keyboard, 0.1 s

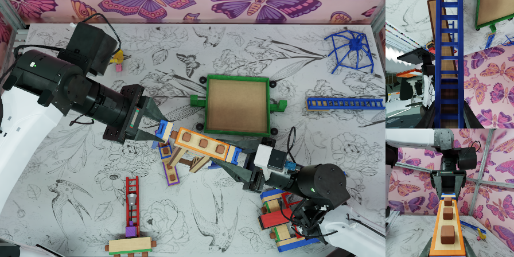R 47 586 210, -93 -23 27, 32 -19 93, 31. L -60 571 245, 74 67 -11, 31 -20 93, 31. Camera 866, 0 92 40, 100 0 0

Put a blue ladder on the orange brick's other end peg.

R> x31 L> x31
